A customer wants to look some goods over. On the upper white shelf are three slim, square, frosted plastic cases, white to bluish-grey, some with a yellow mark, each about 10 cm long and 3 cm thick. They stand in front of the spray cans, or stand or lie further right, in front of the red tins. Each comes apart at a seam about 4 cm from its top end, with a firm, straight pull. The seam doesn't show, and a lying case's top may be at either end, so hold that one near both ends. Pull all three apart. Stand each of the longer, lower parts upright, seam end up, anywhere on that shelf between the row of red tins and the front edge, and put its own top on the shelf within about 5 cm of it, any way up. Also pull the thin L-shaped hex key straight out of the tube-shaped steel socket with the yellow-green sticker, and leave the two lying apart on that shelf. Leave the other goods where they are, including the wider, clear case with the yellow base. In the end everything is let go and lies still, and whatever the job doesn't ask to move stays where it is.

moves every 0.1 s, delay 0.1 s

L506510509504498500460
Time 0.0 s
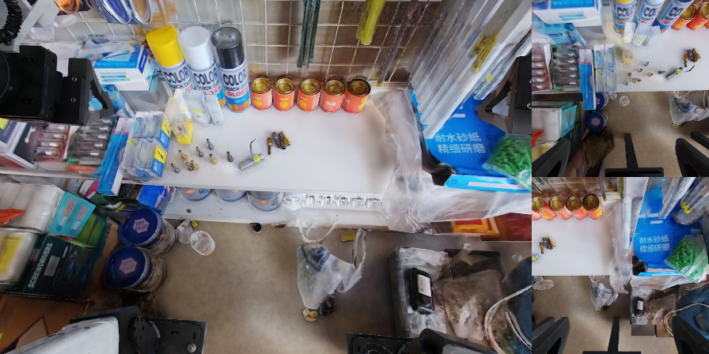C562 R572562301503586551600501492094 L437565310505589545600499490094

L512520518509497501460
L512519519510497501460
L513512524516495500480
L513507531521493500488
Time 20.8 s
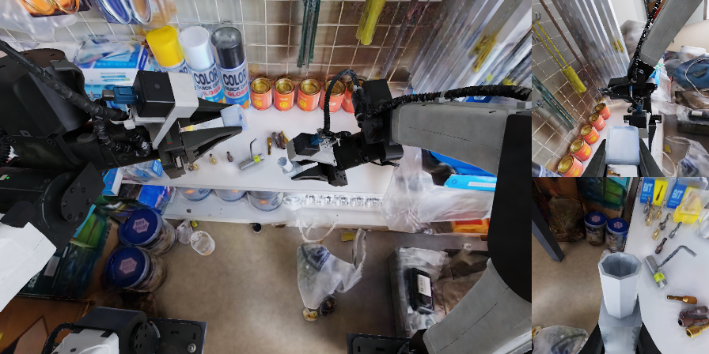C562 R512621316418557505494483598025 L490567307594513532526534410024

R522478511504520503490 L515523522495487500490
R523480509503520504490 L517530529493482499490
R526479508504522504490 L516531535492477497490
R522480507504518504490 L512525530494480497490
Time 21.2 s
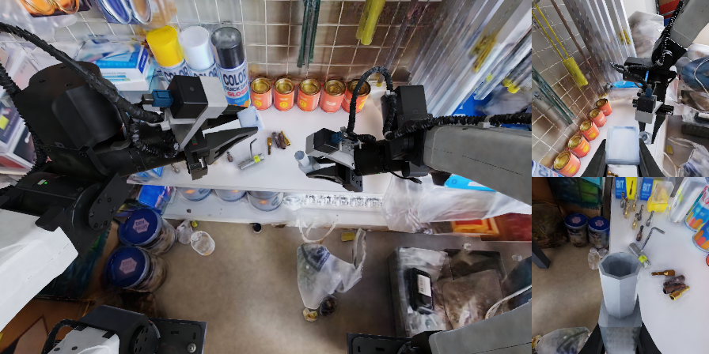C562 R520620316419555521514485598025 L496575311590516541535529411024

R523477508505519504490 L512524532495478497490
R525477510505520505490 L512522535496476497490
R522480507505517504490 L512521529497480497490
R524479508506518504490 L511525531495478497490
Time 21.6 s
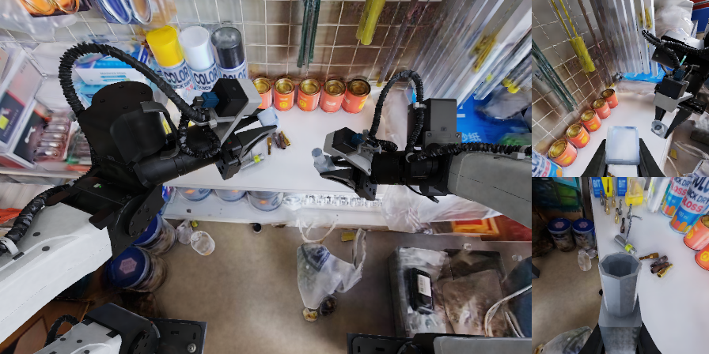C562 R527617315423553535533486594025 L502583317583519552548523415024

R525478508506519505490 L511524534496476496490
R524479507506517505490 L512521530497479496490
R526477508507518505490 L512523531497477496490
R527477508507519506490 L511520534498475495490
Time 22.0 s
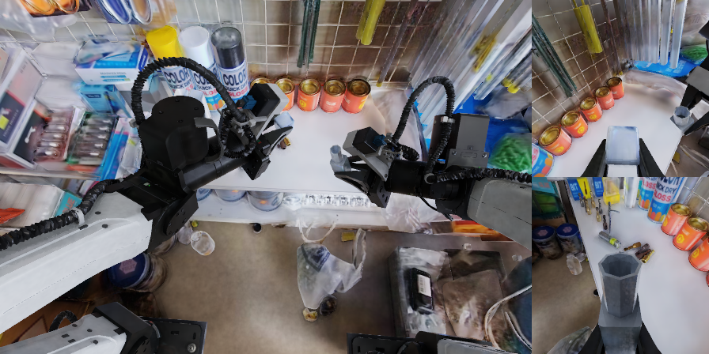C562 R533616315427549547548487587025 L507592324573524564561518423024

R524479506507517505490 L510514530499478495490
R526477507507518506490 L512512532499477494490
R528476507508519506490 L514505536501475493490
R526477507508517505490 L514502533502477493490
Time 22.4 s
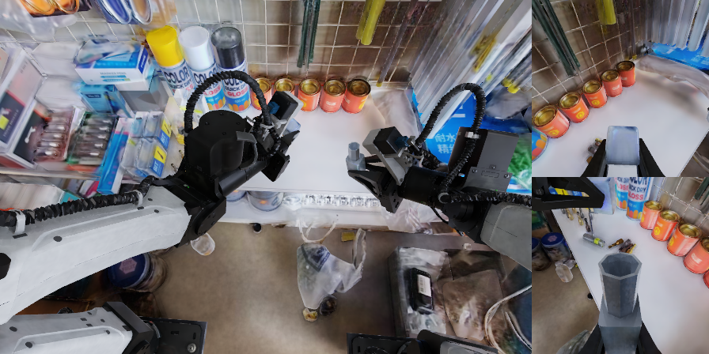C562 R540614314432546558561490579025 L511602330562530572572514432024

R527476506509517505490 L515508532501477493490
R529475507510518506490 L514512532500476492490
R528477506509517505490 L514511530500478492490
R528475506510517506490 L514517527499478493490
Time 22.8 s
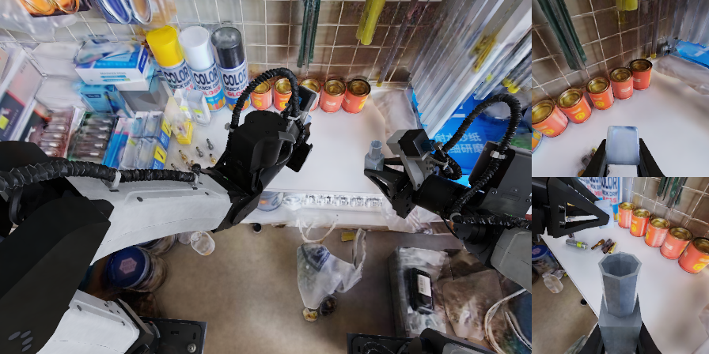C562 R548613313441540570575495566025 L518610339548532582584510447024

R528474506511517506490 L513519527498477494490
R529474505511516505490 L514522526497478494490
R528473505511516505490 L514528524496477495490
R527472506512515504490 L513535522494476497490
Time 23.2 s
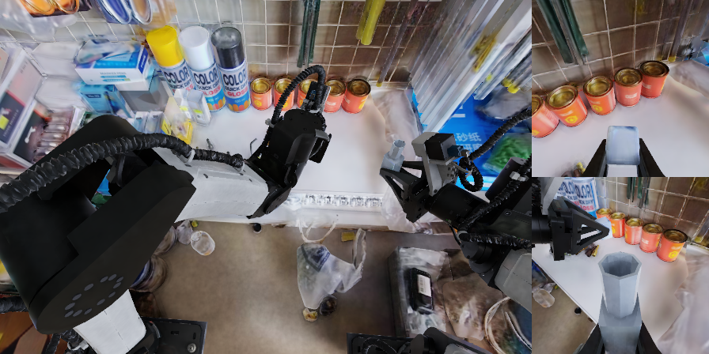C562 R554612313449535578584499555025 L523614346537532587591505460024

R524474504512513504490 L511537520493478498490
R518476505511510502490 L510541519493477499490
R512477506510506499490 L508543519493476500490
R508478506509504498490 L505539515494480501490
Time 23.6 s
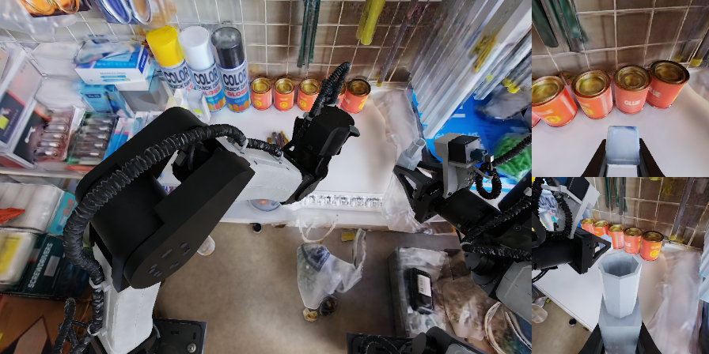C562 R560610313456530585589503546025 L530621353522536591597500476024

R507480505508503497490 L500535507496485500490
R507481504508503497490 L496531502499489500490
R507482504507503497490 L496527501501491499490
R507482504507503497490 L498525501501494500490
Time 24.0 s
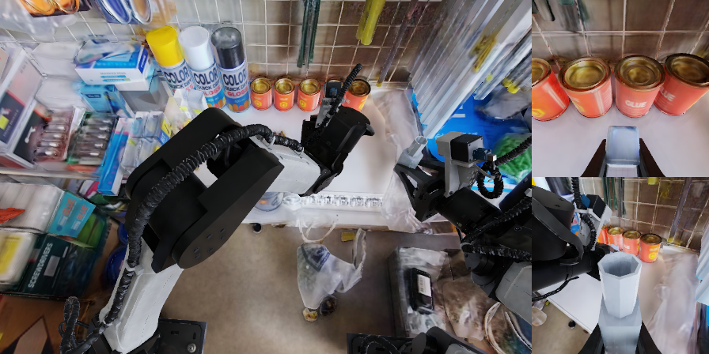C562 R560609313456529585589503545025 L531629357512540591599498488024

R506482504507503497490 L499521501502495499490
R506482504507503497490 L500517502503495498490
R506482504507503497490 L501512502504495498527
R506482504507503497490 L500512501503496499527
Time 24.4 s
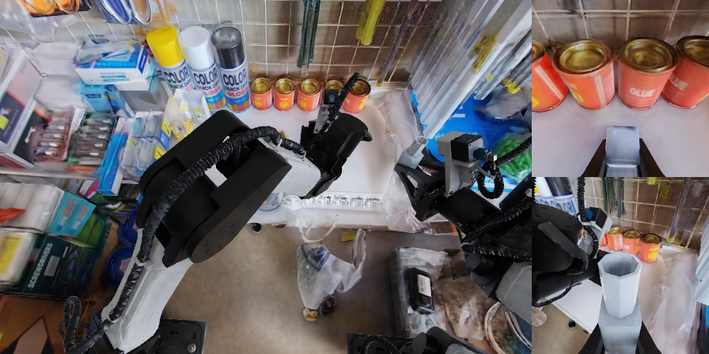C562 R560609313456529585589503545025 L531633357511540591599498489026

R506482504508503497490 L500512500502496499523
R506484504507503497490 L500509500503496499500
R505490503505502498490 L500509500503496499500
R504494502503502498490 L500509500503496499500
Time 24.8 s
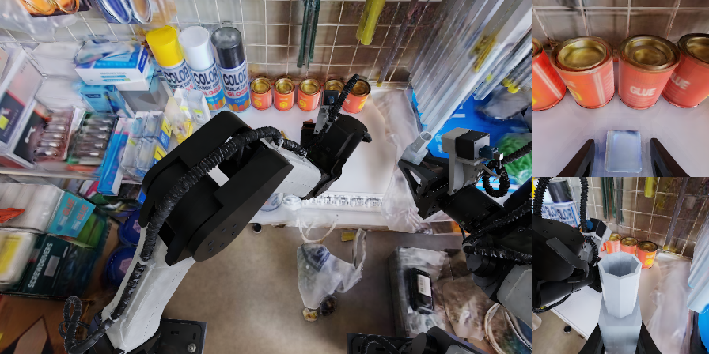C562 R560606314457526587590500544025 L531633357511540591599498489049

R504495502502502498490 L498500489502496500500
R504495502 L496491477502496501500
R495500510 L488482470502497502491
R488505519 L480470467502497502491
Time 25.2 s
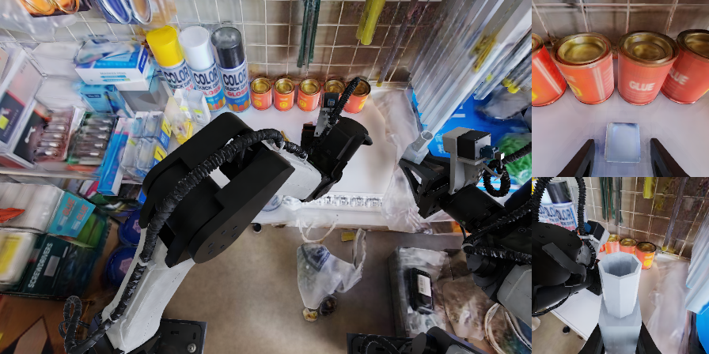C562 R561606314459525587590499543025 L531634353511541590599500488046

R483509525501501498490 L477460474503497501494
R480513530 L469460484504496501500
R480510534502503497490 L463468489503497502500
R480507538504504497490 L457477491501498504500
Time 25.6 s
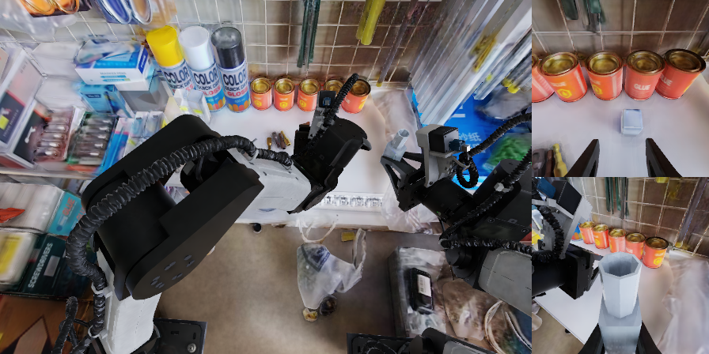C562 R554612319456529585589501546025 L526622347513539591599498487041

R488497533507504497490 L465485496500499505500
R489494536509505497490 L466483499501500504500
R487496538509505498490 L467483498500502504500
R479500542508504498490 L462483495500503504500
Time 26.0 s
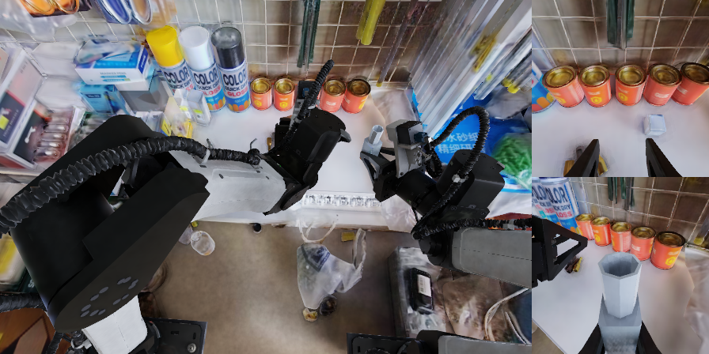C562 R546619328457532585589500545025 L514615346511539592599499488041

R485497534507504499490 L470485497500502503500
R485496534508504499490 L470486497500502503500
R484498536508504500490 L469490496500503503500
R477505540507503501490 L461491495499504504500
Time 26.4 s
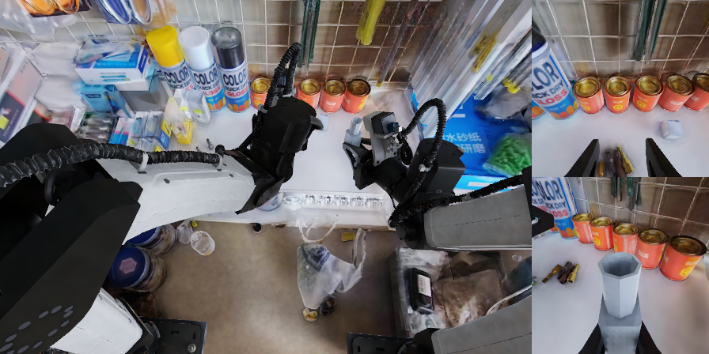C562 R541622335457531585589499545025 L506609346512537592599499487041

R482502532507503501490 L468493497499503504500
R489502525507504501490 L469493498500504503500
R494503521507504501490 L468497496500505503500
R493509521507503500490 L459500495499505504500
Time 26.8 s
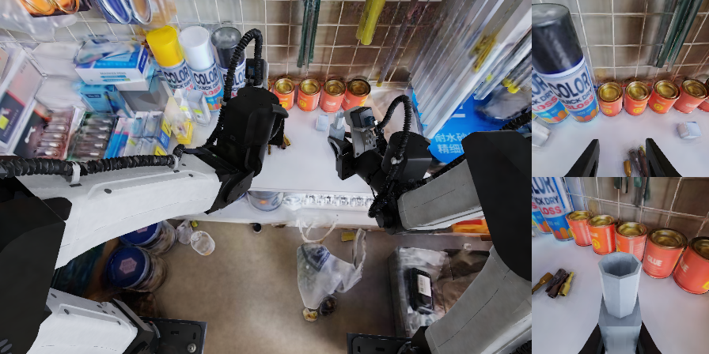C562 R535627342458530585589499545025 L494605347514537592599499486041

R494505516506502500490 L456500498500505503500
R496497512507502500490 L458501499501506502500
R497489510507502501490 L461506498501507502500
R497488509507501501490 L463509498502508502500
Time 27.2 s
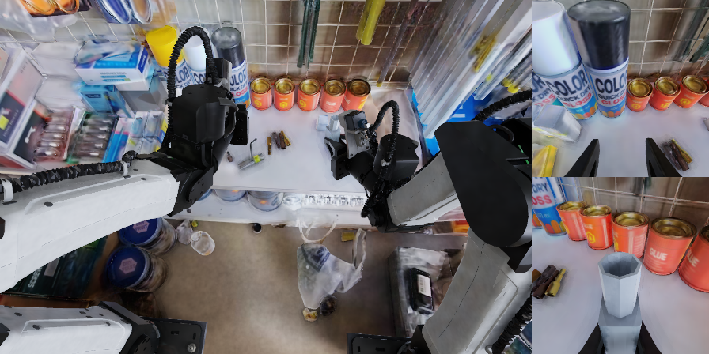C562 R534631345459530586590499544025 L478605347514540591599500485041

R497491508505501500490 L465505500504508501500
R497493508505501500490 L466502502505509500500
R497494508504501500490 L470500505506509500500
R497494507504501500490 L476499507507509500500
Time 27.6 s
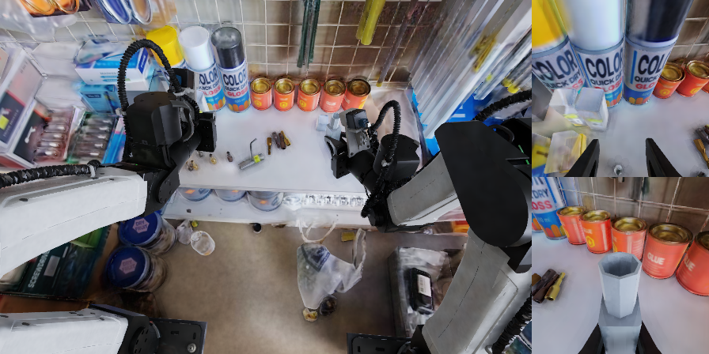C562 R534631345459529587590498543025 L463610347516543589598500482041

R497494507504501500490 L484501507507508501500
R497494507504501500490 L489506506505507501500
R497494507504501500490 L493511504503506502500
R497494507504501500490 L498511506502505502500
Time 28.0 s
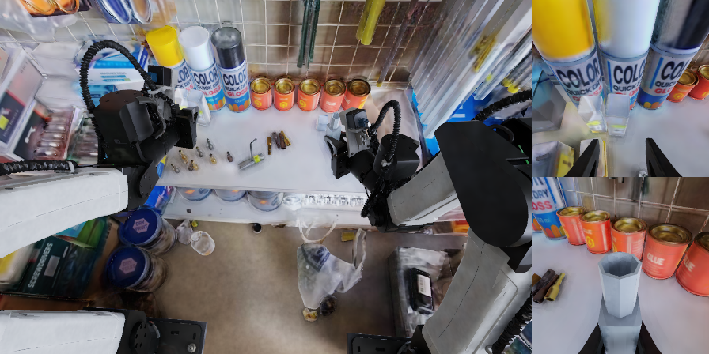C562 R534630345459528587590498543025 L455610350521540589597500478041

R497495506504500500490 L502509508503504502500
R498497504 L504507510503503501500
R500499502 L503503512504502501500
L503499514505501501500
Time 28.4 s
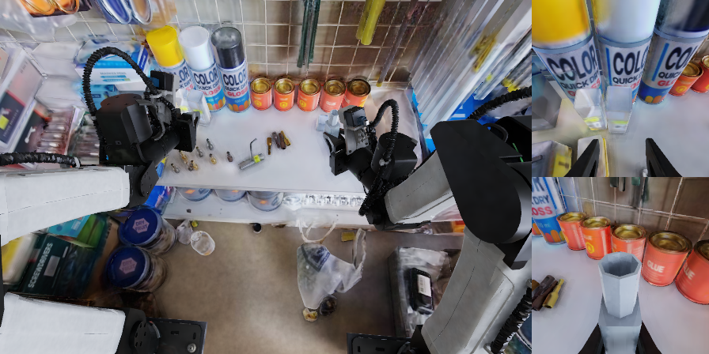C562 R534629347459526588590497543025 L455614350523542588597499475041

L503496516505501501500
L504495516506501501500
L503494514505501501500
L503495510505501501500
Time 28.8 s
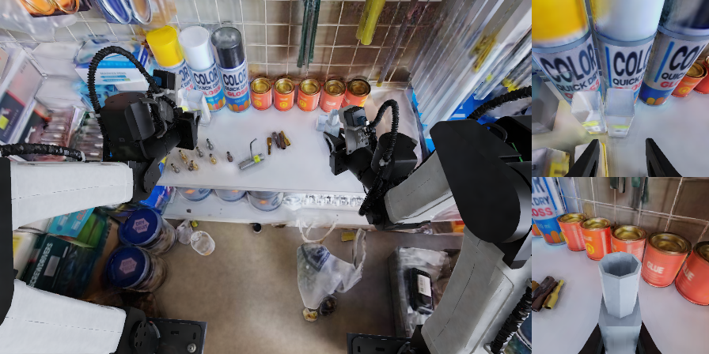C562 R534629347459525588590497543025 L455615352523541588597499475041

L503494509505501501500
L503496508505501501500
L503496508505501501500
L503496507504501501500
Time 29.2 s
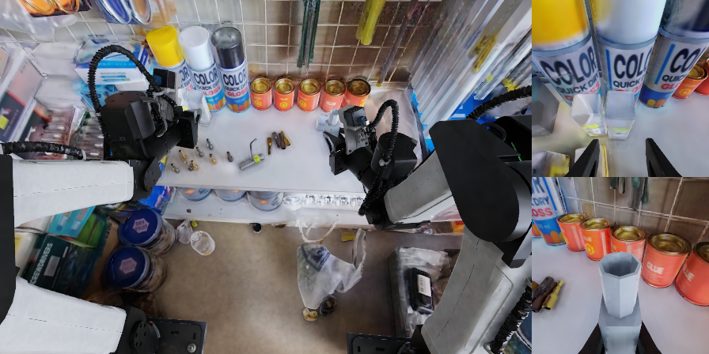C562 R534629347459525588590496543025 L455615353523541588597499475041

L503496507504501501500
L503496507504501501500
L503496507504501501500
L503496507504501501500
L503496507504501501500
L503496506504501501500
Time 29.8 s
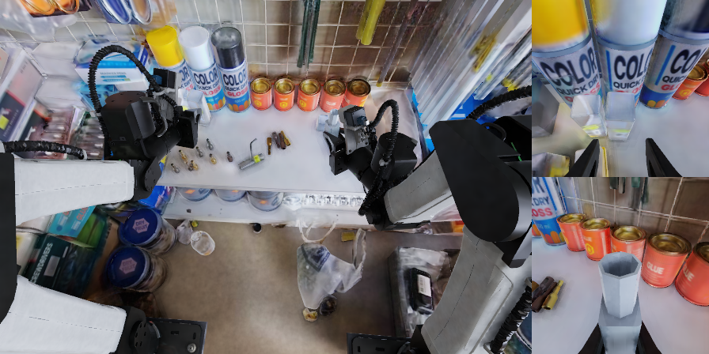C562 R534629347459525588590496543025 L455615353523540589597500475041

L501496505503500501500
L501497503
L501498502
hold
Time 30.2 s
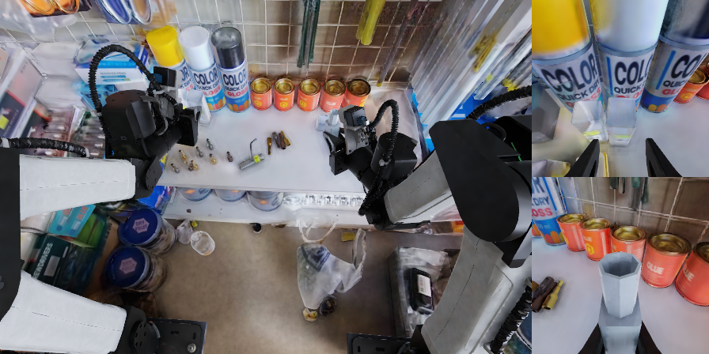C562 R534629347459525588590496543025 L456614354523539589597500475041

hold
hold
R500503500 L502499503501500501494
R500505500 L503498505502500501494
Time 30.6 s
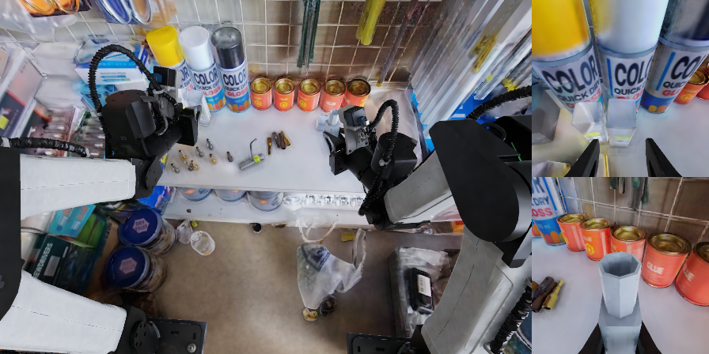C562 R534629347459525588590496543025 L456614355523538590597501475040

R500508500 L504499508
R500507500 L503501509501500500500
R500506501 L503503510
R500505501 L503504510500500500500
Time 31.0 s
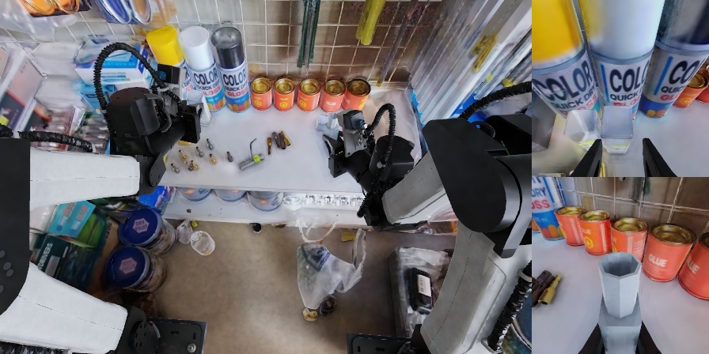C562 R534632347459526587590497543025 L457614357524537590596501474036

R500506501 L503504510
R500509500 L504504509
R500509499498501500532 L504504509500500500500
R500509498497501500532 L504504509
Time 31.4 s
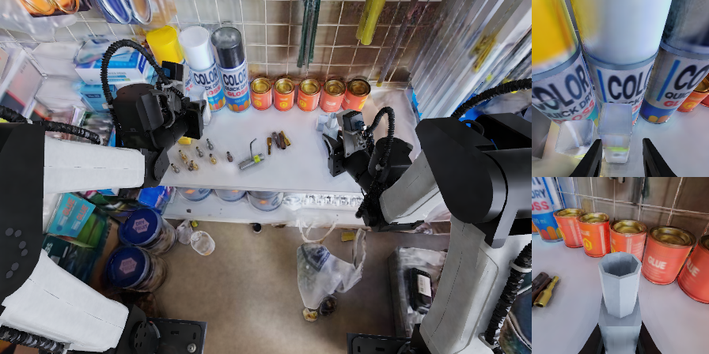C562 R533632348459523588590496543027 L458615360525537590596501473036

R500508497496501500525 L504503508
R500508497497500500500 L504502506500501500500
R504503487497500500500 L504501503
R507498480497500500500 L503500502
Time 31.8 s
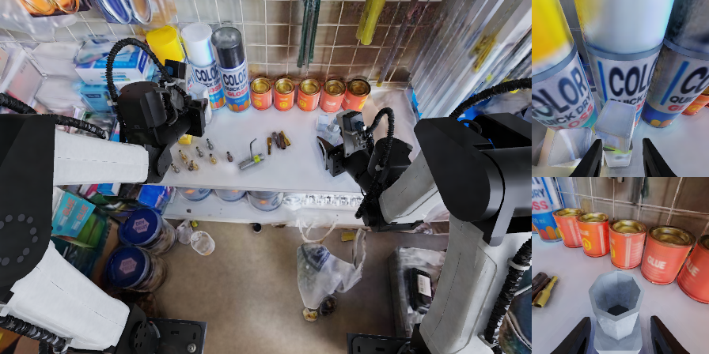C562 R534633348459523588590495543055 L458616363525537589596501473036

R510495475497500500500 L503500501
R507490481 L503500501
R508483486 L503500501500501500464
R506484487 L503500501500501500464
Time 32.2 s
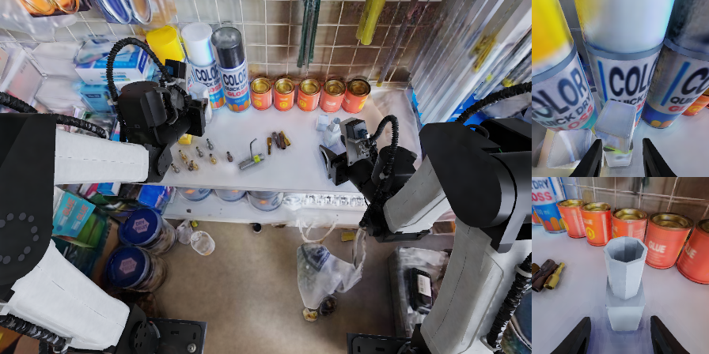C562 R535633343460526588591497542055 L458616363524537589596501473016

R506486484 L503500501500501500485
R505487485
R505489486
R504490486
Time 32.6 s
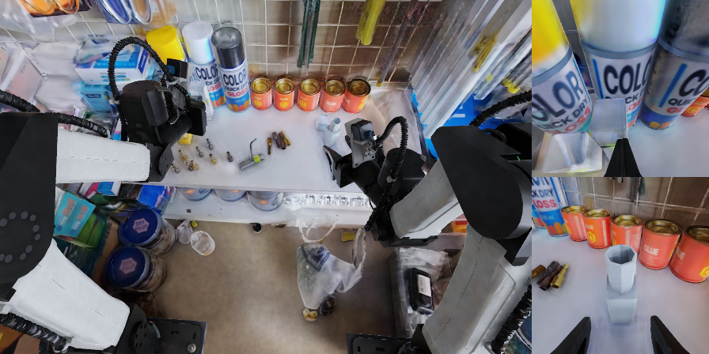C562 R537631340460525588591497542055 L459616363525537589596502472000

R504490487
R504489487
R503491489
R502493491
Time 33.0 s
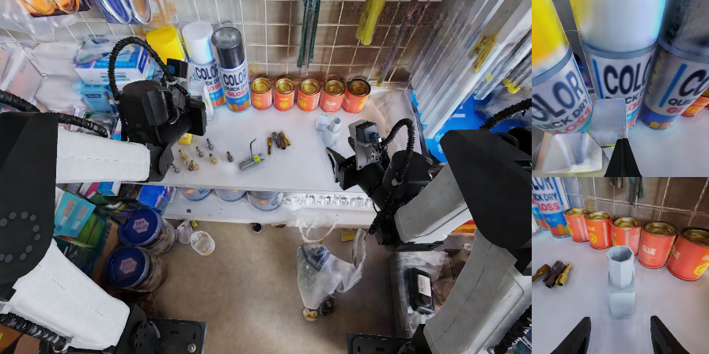C562 R538629338460525588591497542055 L459616363525537589596502472000

R501496492
R501496493
R501496493
R501496493
R501496493
R501496493
R501496493
R501497494
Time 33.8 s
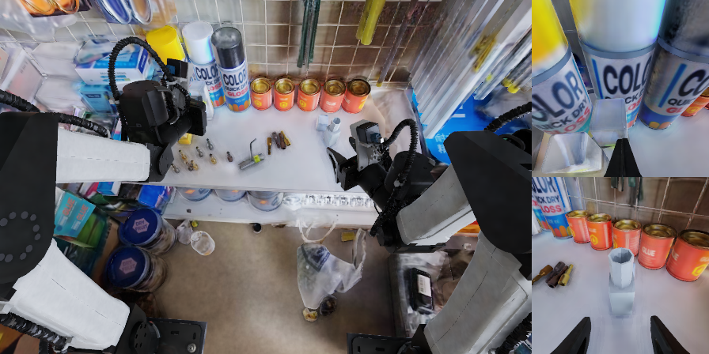C562 R538628337460524588591497542055 L459616363525537589596501472000

R500501496
R500504497
R500505497
R500505497
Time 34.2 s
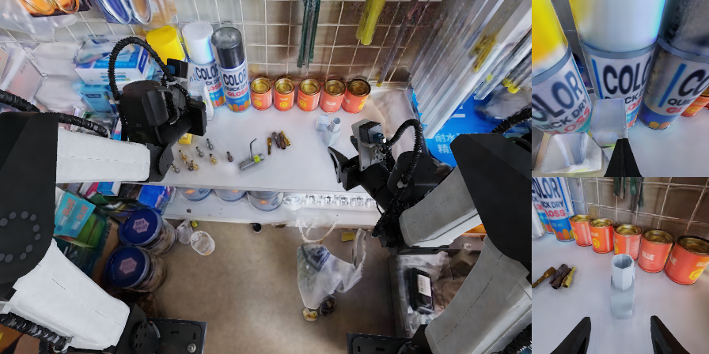C562 R538627336459523588590496543055 L459616363525537589596501472000

R501505498
R501505498
R500505498
R500505498
R500505498
R500505498
R500505498
R500505498
R500504498
R500503499
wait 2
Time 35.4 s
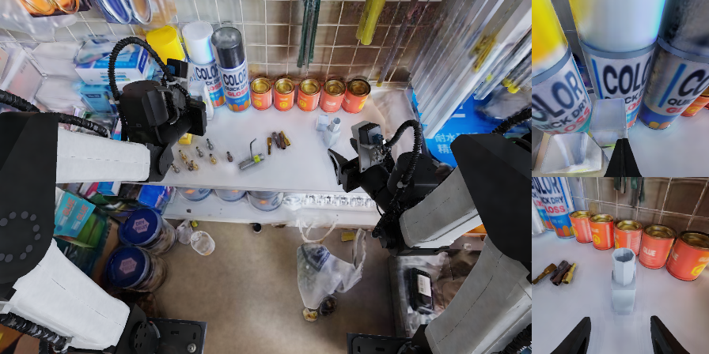C562 R538628336459525588590497543055 L459616363525537589596501472000

hold
L499500498
L498499496
L498498494
L498497492
L497497490
L497496488
L496495486
L494495485
L493493485
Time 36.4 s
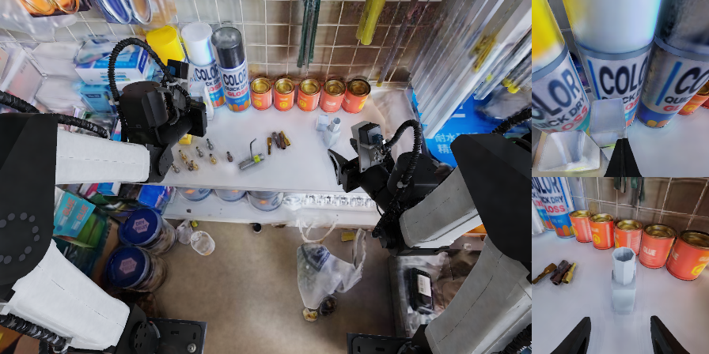C562 R538628336459525588590497543055 L460616362527537589596501471000

L492493485
L491494484
L491496483
L491497484
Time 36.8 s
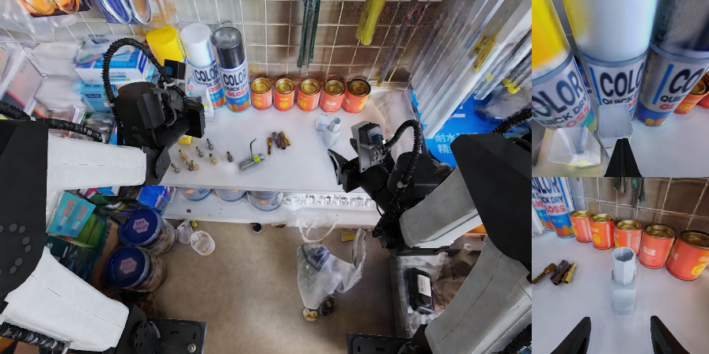C562 R538628336459525588590497543055 L459614360527536589596501471000

L491497484
L492499485
L492500485
L493501487
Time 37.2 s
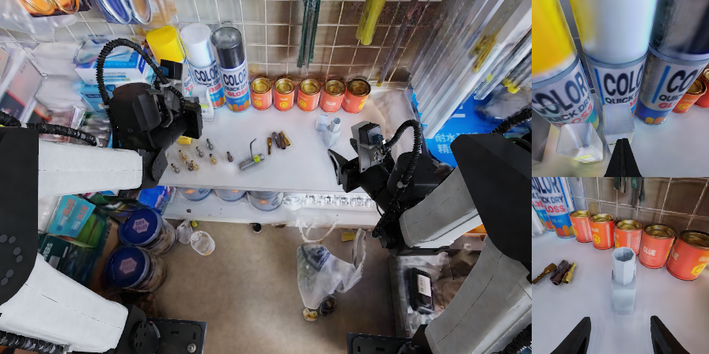C562 R538628336459525588590497543055 L459613359527535590596501471000

L493502487
L494502488498498501540
L494502488498498501540
L494502488498498501535
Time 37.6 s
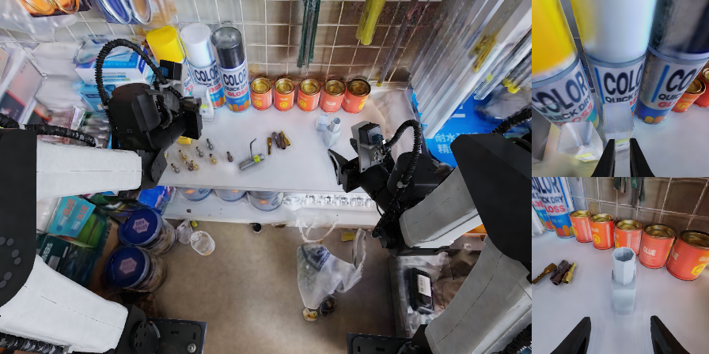C562 R538628336459525588590497543055 L458613359527535589596501471039

L494502488498498501510
L494501489498498501505
L494501492
L494500496
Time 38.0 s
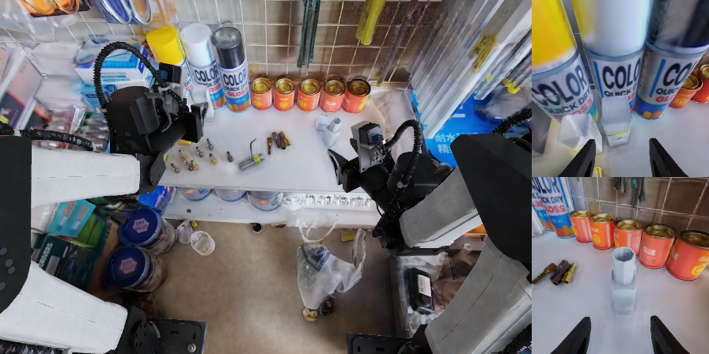C562 R538628336459525588590497543055 L458613357527536589596501471048

L494503497
L495503497
L495502497
L495502497
L495502497
L495502497
L495502497
L496502498
L497501499
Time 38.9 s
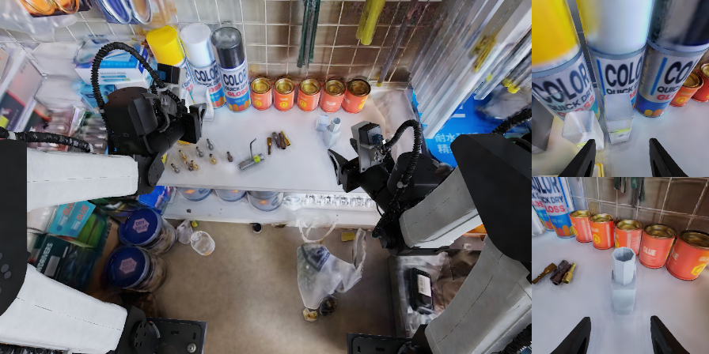C562 R538628336459525588590497543055 L457613356527537589596501471048

hold
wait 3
L489498500501496500508
L480495500502493499508
L482495501502494499505
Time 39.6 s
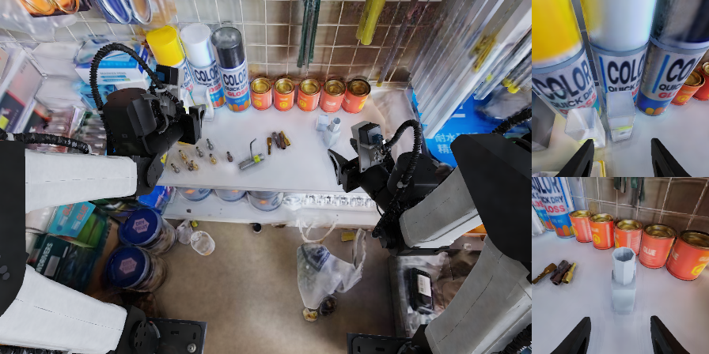C562 R538628336459525588590497543055 L456614356525537589596501472053

L482496504502493499500
L485497507503493498500
L486497508503494498500
L488499510503494498500
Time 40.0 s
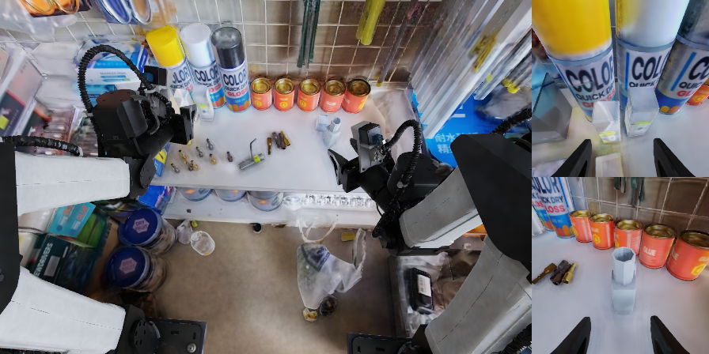C562 R538628336459525588590497543055 L450614356520537591598502478055

L492500512503495498500
L496500511503497498500
L498502513503497497500
L499503516503498497500
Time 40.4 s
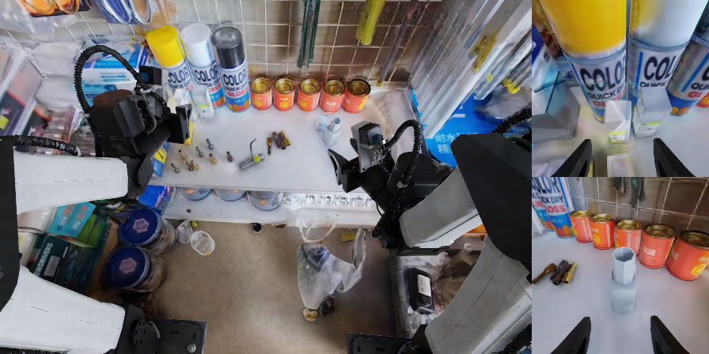C562 R538628336459525588590497543055 L448614356517537591598503481055

L499502516503498497500
L500499518503498497500
L501495520505498497500
L501494520505498497500
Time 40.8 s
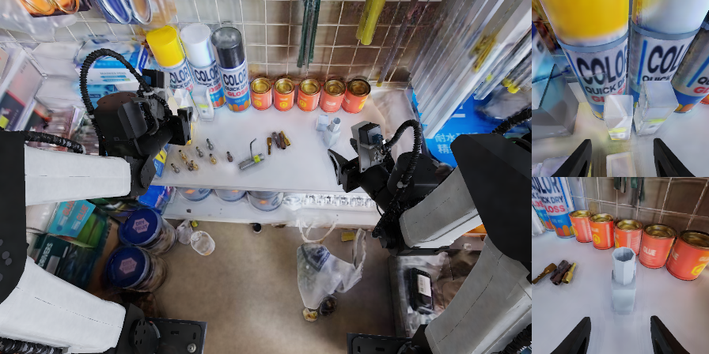C562 R538628336459525588590497543055 L448616357516539591598502482055

L501496517504499497500
L501495514504499498500
L502494513504499498500
L502494513504499498500
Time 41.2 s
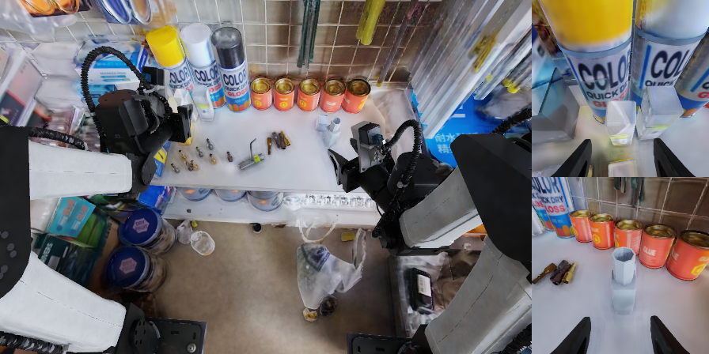C562 R538628336459525588590497543055 L448616358516538591598502482055

L502495513504499498500
L502495513504499497500
L502495513504499497500
L502494513504499497500
L502495513504499497500
L502495513504499497500
L502495513504499497500
L502495513504499498500
L502495513504499498500
L502495510503499498500
L502495509503499498500
L502495508503500498500
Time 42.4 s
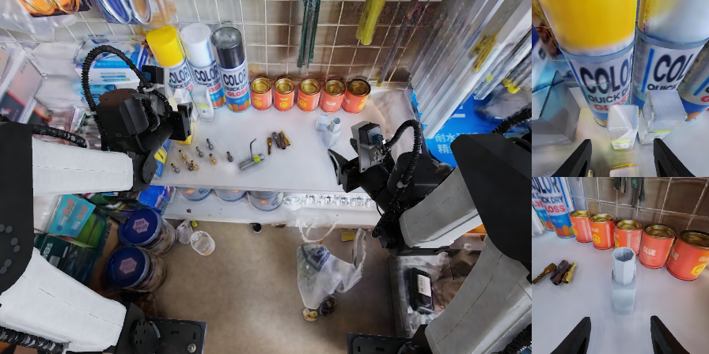C562 R538628336459525588590497543055 L447616359515537592598502483055

L502495508503500498500
L503496508503500498500
L503496508503500498500
L503496508503500498500
L503497508
L503497508
L503497506
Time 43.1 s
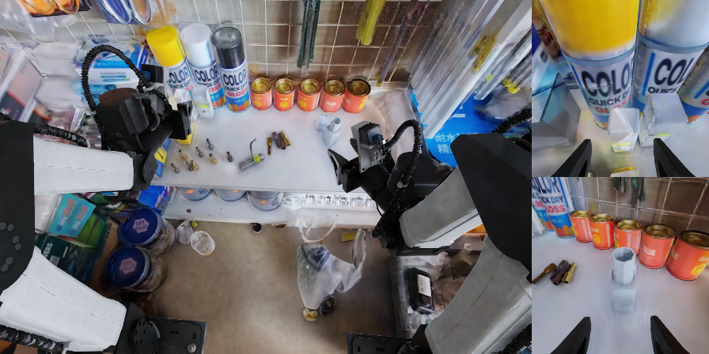C562 R538628336459525588590497543055 L447616360515536592599502483055

L502497505
L503496505
L501497505501500499483
L500497505501500500483
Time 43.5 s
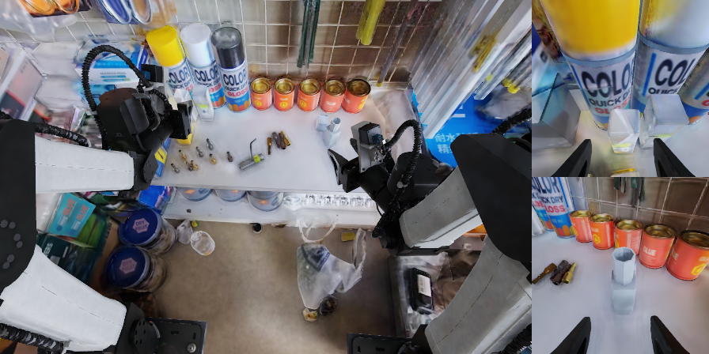C562 R538628336459525588590497543055 L447616360515536592599501483049

L500497505501500500490
L500498504
L500500506
L500501508
L500502511
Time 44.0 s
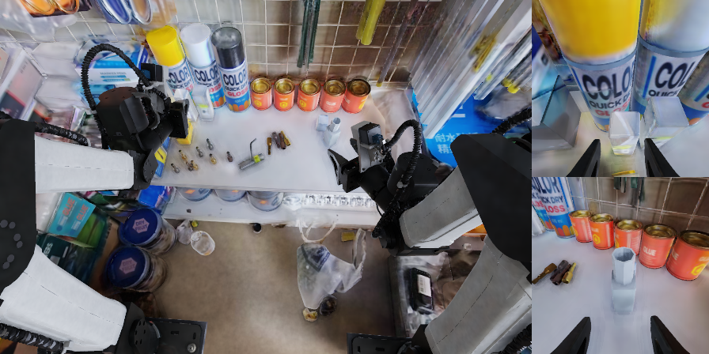C562 R538628336459525588590497543055 L447615361515535592599502483039

L500503512
L500503510
L500502510
L500503511
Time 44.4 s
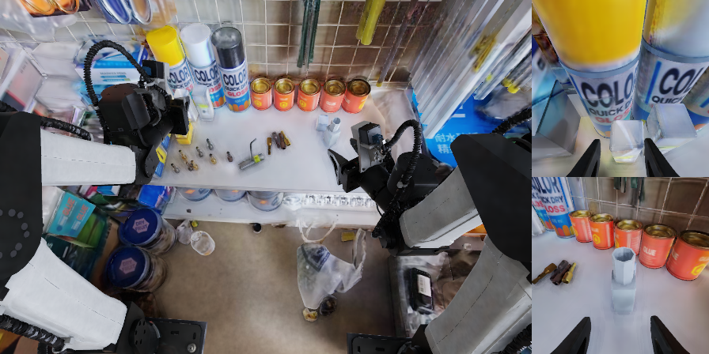C562 R538628336459525588590497543055 L447616363515535592599502483039

L500503510
L500503509
L500503508
L500503507
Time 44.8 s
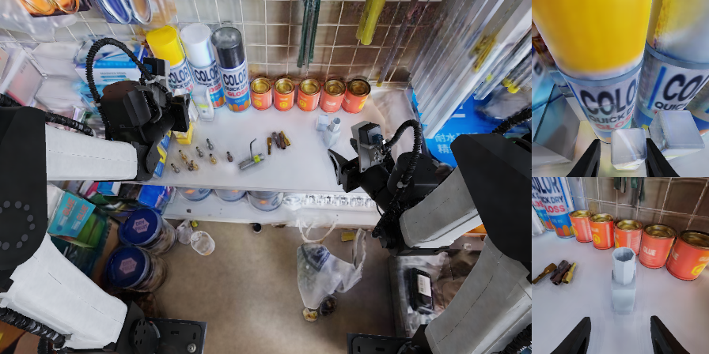C562 R538628336459525588590497543055 L447616365515535593599502483039

L500504505
L500504504499500500461
L500504503499500500461
L500504503499500500473
